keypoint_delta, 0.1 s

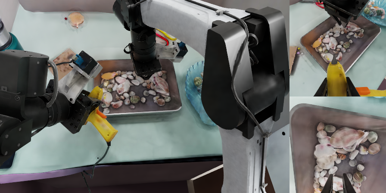R 43 495 352, 11 99 3, 25 0 -97, 18. L -89 428 225, 46 69 56, 77 -1 -63, 30. Camera 558, 7 87 49, 100 -8 0

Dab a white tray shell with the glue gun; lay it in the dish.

R493512503504501492501500501 L500500500492500507508500493
